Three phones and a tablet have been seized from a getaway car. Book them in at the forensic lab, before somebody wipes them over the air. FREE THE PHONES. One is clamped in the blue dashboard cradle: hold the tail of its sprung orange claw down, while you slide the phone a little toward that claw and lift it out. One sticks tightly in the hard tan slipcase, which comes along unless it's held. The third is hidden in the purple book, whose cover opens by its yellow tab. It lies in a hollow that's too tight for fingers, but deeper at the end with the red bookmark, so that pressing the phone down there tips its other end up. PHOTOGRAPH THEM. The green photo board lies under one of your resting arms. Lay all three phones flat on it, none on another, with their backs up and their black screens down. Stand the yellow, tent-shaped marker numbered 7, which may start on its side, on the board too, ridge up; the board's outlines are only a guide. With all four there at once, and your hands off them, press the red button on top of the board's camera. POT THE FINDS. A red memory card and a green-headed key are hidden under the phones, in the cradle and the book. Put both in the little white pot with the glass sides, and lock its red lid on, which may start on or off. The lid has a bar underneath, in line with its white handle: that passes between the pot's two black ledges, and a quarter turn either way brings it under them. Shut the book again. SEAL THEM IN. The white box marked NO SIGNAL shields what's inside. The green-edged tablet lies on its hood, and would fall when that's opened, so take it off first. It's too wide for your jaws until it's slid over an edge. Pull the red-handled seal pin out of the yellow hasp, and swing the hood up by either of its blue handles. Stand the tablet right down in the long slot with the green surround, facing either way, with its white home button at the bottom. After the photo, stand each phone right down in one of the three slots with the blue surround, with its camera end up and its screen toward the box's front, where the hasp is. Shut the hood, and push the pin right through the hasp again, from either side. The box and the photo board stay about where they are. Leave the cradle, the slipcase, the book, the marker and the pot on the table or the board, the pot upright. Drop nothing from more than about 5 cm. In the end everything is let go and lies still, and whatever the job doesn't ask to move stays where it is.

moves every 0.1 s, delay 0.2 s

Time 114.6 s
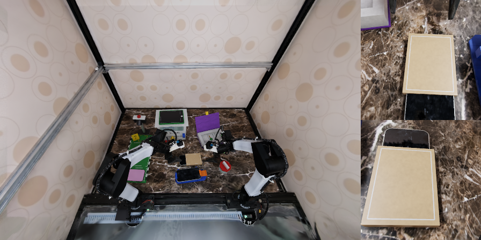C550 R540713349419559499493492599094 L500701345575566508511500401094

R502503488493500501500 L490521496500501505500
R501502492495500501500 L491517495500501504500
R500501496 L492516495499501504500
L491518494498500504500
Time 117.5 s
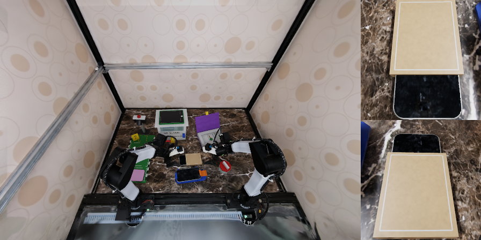C550 R537716345417556495493499600094 L498714343570571506507501400094

R486511502500501497500 L519513502501499499500
R492508502500501497500 L514509501500499499500
R495506502500501497500 L512506499
R498504502 L509502499500500499500
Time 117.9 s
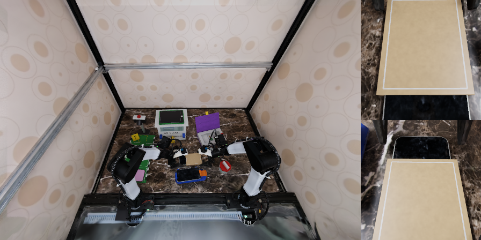C550 R531720344417555493492501600094 L504720343570571505507500400094

R498503502 L507501499
R499503502 L505500499
R499502502 L505499499
R499502502501501498491 L505498500
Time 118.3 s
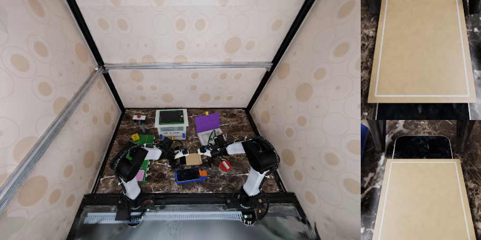C550 R531720344417556492492502600094 L505722342570572504507499400094

R499502503501501498491 L505498500
R499502503501501498482 L505498500
R499502502501501498482 L504499500
R499502501501500498482 L502499500
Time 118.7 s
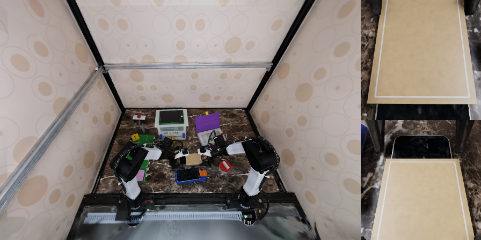C550 R531721344417556493493502600083 L505722342570572504507499400094

R500502501501500498491
R501502501500500499491
R501501501500500499491 L500501499500500500491
L500501499500500500491
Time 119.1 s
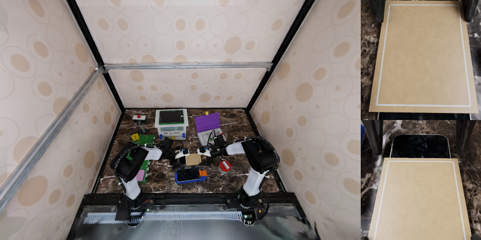C550 R530721344418556493493501600081 L506721343570571505507500400094

L500500499500500500482
L500500500500500500482
L500500500500500500482
L500500498499501500482
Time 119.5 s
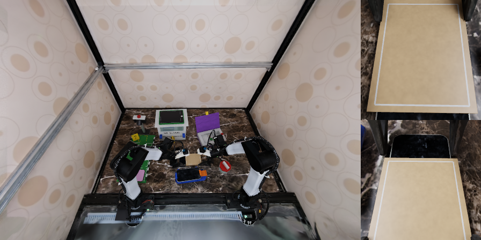C550 R530721344418556493493501600081 L506722343570571505507501400076

L500500499499501500491
L500500499499501500491
L500500499499501500491
hold
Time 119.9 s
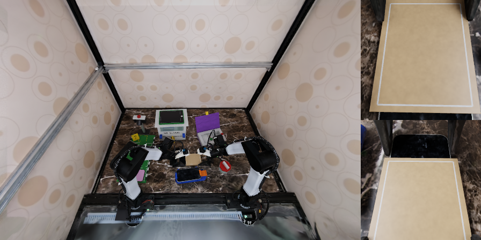C550 R530721344418556493493502600081 L506722343570571506507501400071

hold
L500500498
L499500498
L497500498
L493500497
L489501495
L482501493498503500490
L476501490498503500490
L468502488498503501490
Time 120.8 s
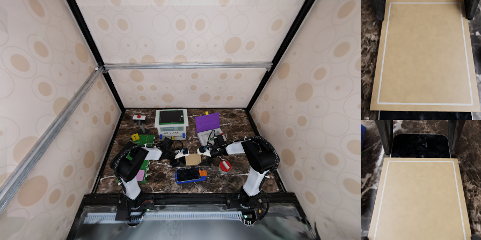C550 R530720344418557493492502600081 L505722343570571505507500400071

L464502485498503502490
L461501485498503501490
R500501498 L460501484498503501490
R500501498 L459501483498503501490
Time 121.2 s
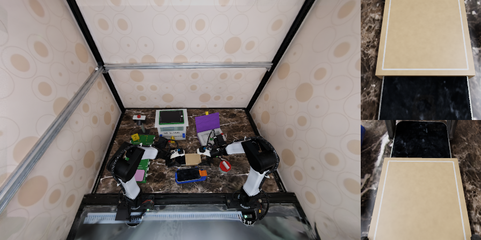C550 R530720344418557493492501600081 L498722343571571504506500400071

L459501482497502501490
L461498481496502501490
L465496480496502502490
L476496482496502501490
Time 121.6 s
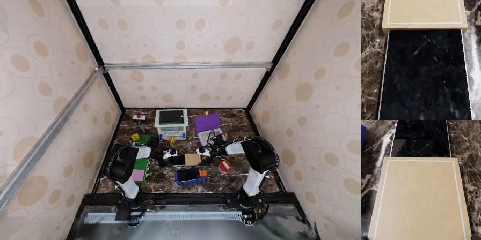C550 R530721344418557493492501600081 L486722342571571503506499400071

L483490485497501501490
L488486491
L489482496
L492482502
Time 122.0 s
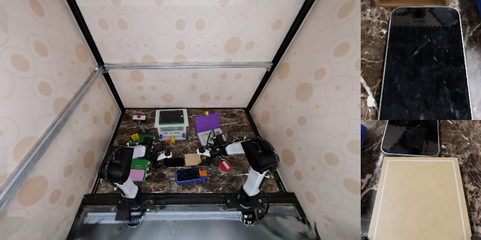C550 R530721344418557493492501600081 L478721338569572500505495400071

L495482507504499499490
L497483510506498499490
L497483511506498499490
L497483513507498499490
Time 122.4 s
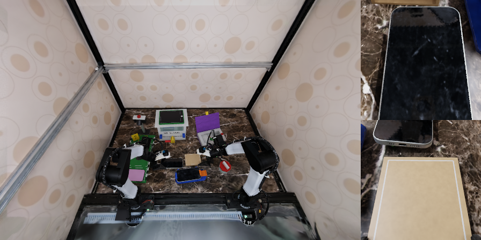C550 R530721344418557493492501600081 L476719336569572498505493400071

L498485513507498499490
L499487513507498499490
L499488512506498499490
L499489511506498499490
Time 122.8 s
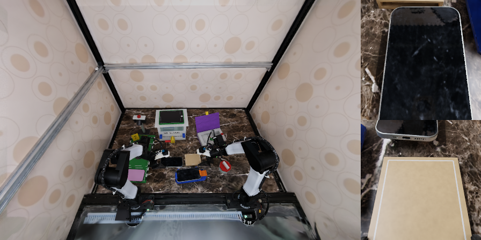C550 R530721344418557493492501600081 L475717337569572500505495400071

L499489511506498499490
L499489511506498499490
L499489511506498499490
L499490511505498499490
L499491510505499499490
L500494508503499499490
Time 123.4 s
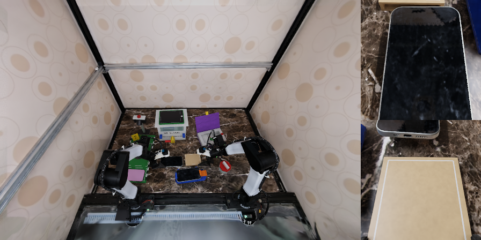C550 R530721344418557493492501600081 L475716338569572501505497400071

L500497504
hold
hold
hold
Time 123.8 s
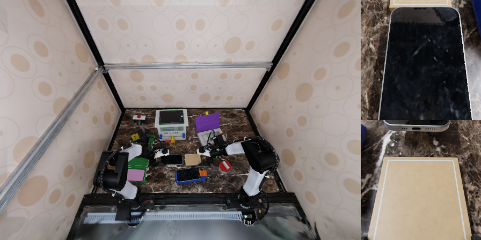C550 R530721344418557493492501600081 L475714340569572504506500400071

R501500500500500499515 L502498502503501499490
R501501500500500499515 L503496504505501498490
R500499500500500500511 L505491506511503497490
R496495501 L508487505516505497490
R496495500 L510483503521507496490
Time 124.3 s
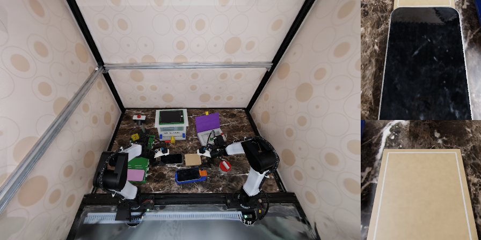C550 R531722343420559493493502600094 L475713341570571507506503400071

R497494500499500502500 L512482499523509495490
R496491499 L514483497523510495490
R496487498498499501500 L516482498524511495490
R497481498497499501500 L516481499525511495490
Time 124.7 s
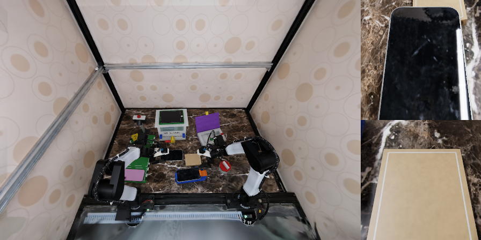C550 R531722343420559493493502600094 L476707345571567519504524403071

R498475498497498502500 L515480500526510495490
R500468504499500504500 L514479500527510495490
R502461510500501507500 L514479501527510495490
R499455519499506510500 L515478501528511495490
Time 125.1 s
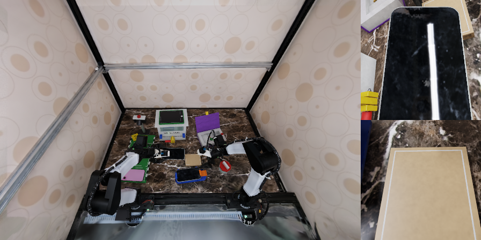C550 R532721342421561490494508599094 L479700345575559529497547412071

R494452525497509514500 L515477501528511495490
R486449526494511517500 L515476501529510495490
R481446527491513519500 L514475502530510495490
R478444527489513521500 L514474502530510495490
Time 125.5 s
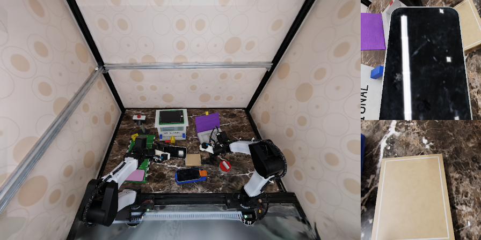C550 R535714346420559495503512599094 L482693346580548537493568427071

R477441526489512522500 L514473502531510495490
R478440523488510522500 L514472501531510495490
R479438520488509523500 L514472500532509495490
R480437517487507523500 L513471500532509495490
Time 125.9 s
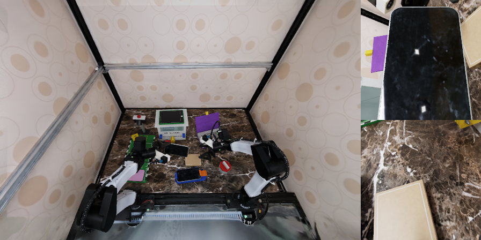C550 R531706352413550501518528594094 L485686347585534541492584447071

R480437514487505523500 L512470499533508496490
R481438510487503522500 L512470499533508496490
R482438507487502522500 L512472499533508496490
R484438503487500521500 L511475499531508496490
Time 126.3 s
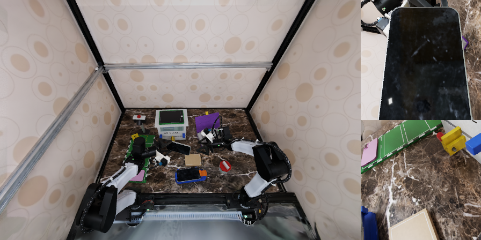C550 R528696356408538505525549584094 L488678347589519541492596472071

R485440499487498521500 L510476498531507496490
R486444493486496520500 L510478498529506496490
R487447489485494519500 L509481498526505496490
R488451484485493518500 L507489500519503497490
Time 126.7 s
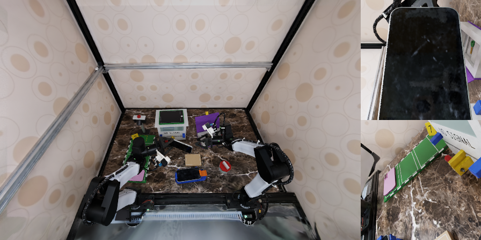C550 R526686359404526507523568569094 L490671348593506536494600499071

R489451481485491517500 L506494501514501498490
R491454477486490515500 L504498501508499498490
R492455476486489514500 L503501501504498499490
R494460473487488512500 L502503502502498499490
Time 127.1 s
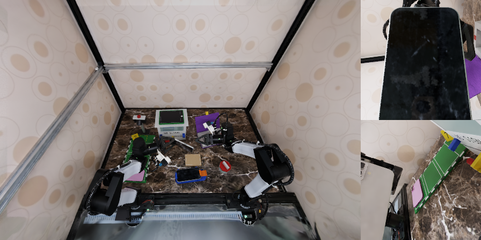C550 R524680357401514503514586550094 L492668348595498532497599514071

R495464473489488511500 L501504502
R496468476494489509500 L501504502501497499490
R497472478496490507500 L501503502501497499490
R497476479498490506500 L501503502501497499490
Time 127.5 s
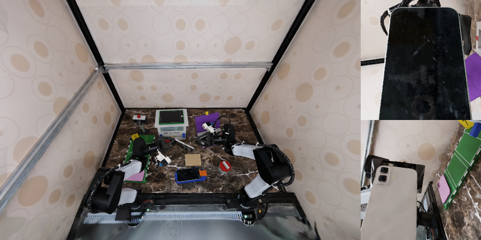C550 R523675352400505497504596529094 L493667347595498531497599516071

R497480479498491505500 L501503502501497499490
R497481481501492505500 L501503502501497499490
R497484483502493504500 L500503502
R497487485502493503500 L499501503
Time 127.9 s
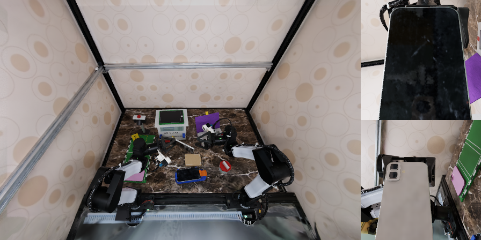C550 R523673349400501494500599516094 L493668347595497530498598517071

R497489487504494503500 L499500502
R496489489506494503500
R496489490508495503500
R496488491509495503500
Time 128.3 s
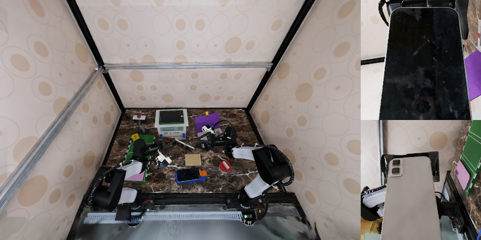C550 R523673348400501492500600509094 L493668348595496532498598518071

R496489491509495503500
R496489491509495503500
R496489491509495503500
R497489493508496503500
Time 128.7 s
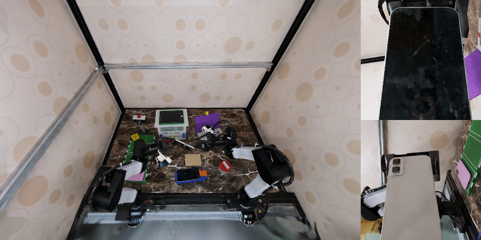C550 R523672347400500492500600509094 L493668348594496533498598518071

R499491495507497502500
R500493498505498501500
R500496499503499501500
R500496501
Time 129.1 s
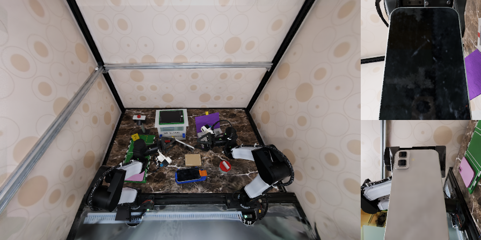C550 R522671345401499488497599514094 L493668348594496533498598518071

R500496501
R500497501
R500498502
R500498502
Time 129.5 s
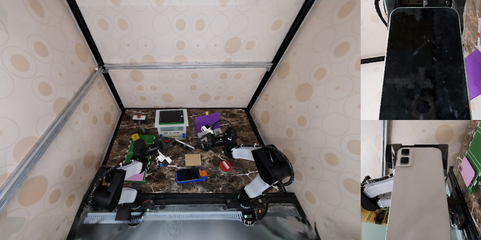C550 R522670345401499487496599516094 L493668348594496533498598518071

R500498502
R500498501
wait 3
R497500503499502500500
R495501504499503499500
R486501504499503499500
R478502504499504499500
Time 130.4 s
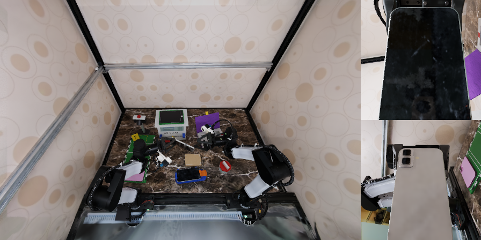C550 R522670345401498487496598517094 L493668348594496533498598518071

R470502502499503499500
R468504502499503499500
R470506503499503499500
R473510503498503498500
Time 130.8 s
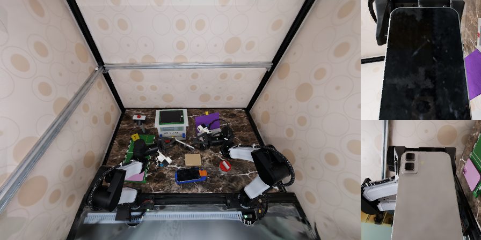C550 R515668344401498487496598518094 L493668348594496533498598517071

R479512503498503498500
R483511503498502498500
R489511504
R492511503
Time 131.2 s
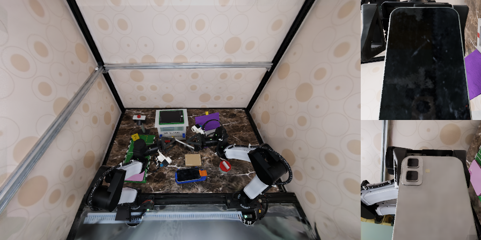C550 R507667342401498486495598518094 L493668348594496533498598517071

R495511502
R496511502
R497511501
R497511501
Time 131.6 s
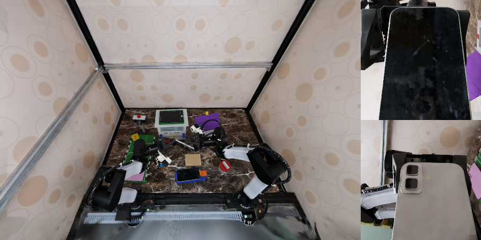C550 R506667343401498487496598518094 L493668347595497532498598517071

R498510501499500499491
R499506502499500499491
R500502502500500500482
R501499501501500500482
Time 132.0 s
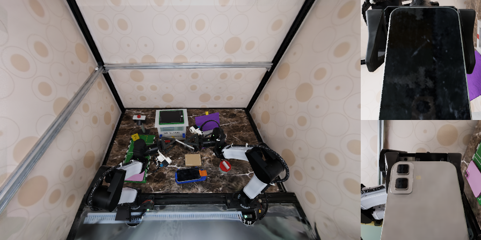C550 R505669343401499487497599516088 L493668347595497532498599517071

R501498501501500501482
R501498501501500501482
R501498501501500501491
R501498501501500501491
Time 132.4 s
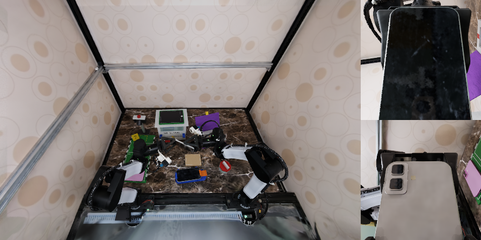C550 R505670343401500487498599516071 L493668347595496532498598517071

R500498501501500501491
hold
R500498500 L500499501500500500525
R500498500 L500499500500500500525
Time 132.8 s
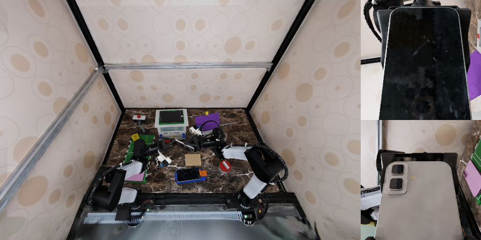C550 R505670343401500487497599516071 L493668347595496532498598517071

R500497500 L499499499499501500517
R500496499 L498500497499502500500
R500496500 L491500492499504501500
R500497500 L485501488499505501500
